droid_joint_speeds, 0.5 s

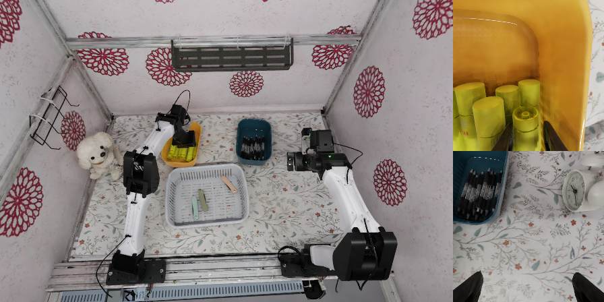R joints 0 75 64 -44 -1 -1, 339 -306 194, 56 0 -83, 1 -100 1, 91. L joints -14 145 132 -59 14 -9, 529 134 45, 20 -30 -93, -16 -95 27, 30. Camera -113 1 951, 55 -3 -83, -4 -100 1

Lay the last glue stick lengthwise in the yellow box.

[0.00, 0.00, 0.00, 0.00, 0.00, 0.00, 0.00, 0.01, -0.24, 0.15, -0.19, -0.11, -0.03, 0.67]
